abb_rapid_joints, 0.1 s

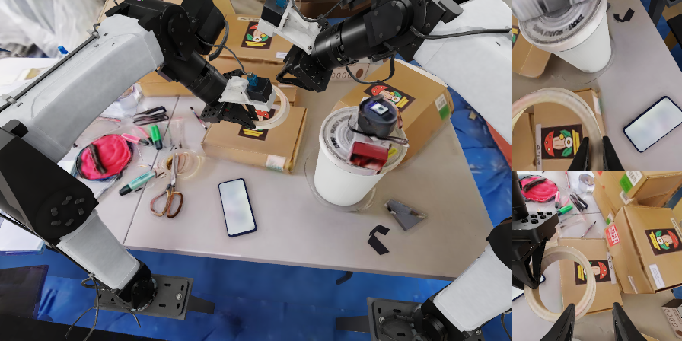R joints 33 104 114 -53 -18 -38, 380 11 319, 41 63 -66, 91 -31 27, 38. L joints -21 101 102 -74 34 87, 319 75 241, 2 -61 -79, -92 31 -26, 15. Camera -26 11 621, 51 10 -85, 10 -99 -5
T_ROB_R: MoveAbsJ [33.1,104.3,114.2,-53.4,-17.7,-37.6], vmax, fine, tool0;
T_ROB_R: g_MoveTo 37.9;
T_ROB_L: MoveAbsJ [-21.1,101.4,101.9,-73.7,34.1,86.6], vmax, fine, tool0;
T_ROB_L: g_MoveTo 14.8;

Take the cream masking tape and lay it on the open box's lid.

T_ROB_R: MoveAbsJ [34.4,106.8,111.5,-47.9,-17.2,-37.0], vmax, fine, tool0;
T_ROB_L: g_MoveTo 8.1;
